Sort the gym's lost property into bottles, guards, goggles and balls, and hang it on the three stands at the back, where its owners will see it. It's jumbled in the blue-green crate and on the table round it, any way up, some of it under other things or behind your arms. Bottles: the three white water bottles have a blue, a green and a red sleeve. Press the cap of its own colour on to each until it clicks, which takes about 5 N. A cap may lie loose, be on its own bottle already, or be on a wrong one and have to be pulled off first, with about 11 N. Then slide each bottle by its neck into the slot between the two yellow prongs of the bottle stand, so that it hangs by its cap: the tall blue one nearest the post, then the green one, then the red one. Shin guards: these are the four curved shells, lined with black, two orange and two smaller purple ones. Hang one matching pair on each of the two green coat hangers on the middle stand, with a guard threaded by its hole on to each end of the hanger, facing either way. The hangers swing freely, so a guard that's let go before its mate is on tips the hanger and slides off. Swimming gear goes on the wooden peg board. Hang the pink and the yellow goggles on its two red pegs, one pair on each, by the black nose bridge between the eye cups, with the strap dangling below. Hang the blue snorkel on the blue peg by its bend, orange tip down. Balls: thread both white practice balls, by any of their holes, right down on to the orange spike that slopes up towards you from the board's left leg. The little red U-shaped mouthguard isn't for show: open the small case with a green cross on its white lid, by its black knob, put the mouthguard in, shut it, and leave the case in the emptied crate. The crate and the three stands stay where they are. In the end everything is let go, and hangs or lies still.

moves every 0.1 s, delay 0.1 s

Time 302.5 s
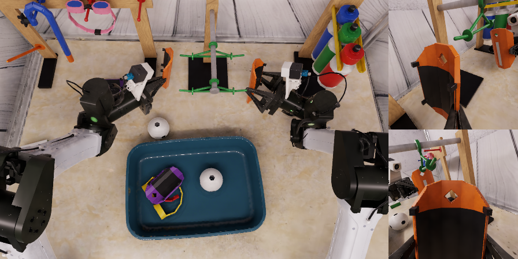C570 R541661343413492550546527585073 L481654341577514562561510421005

R499487504508502502490
R499488504507502501490
R499490504506502501490
R499492502505501501490
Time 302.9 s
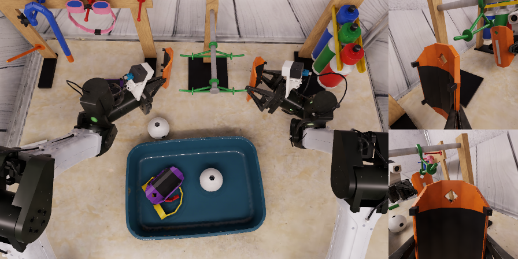C570 R541659344414490550547525585073 L481654341577514562561510421005

R500495501503501501490
hold
hold
hold
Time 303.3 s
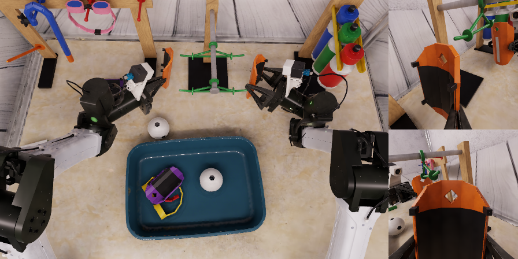C570 R541657344415487551548521585073 L481654341577514562561510421005

R500502500
R500502500
R500502500
R500502500
R500502500
R500502500
R500502500
R496493502499499500490 L506491501500498499496
R491483503499497500490 L512483503501496498496
R489481504 L512483502501496498496
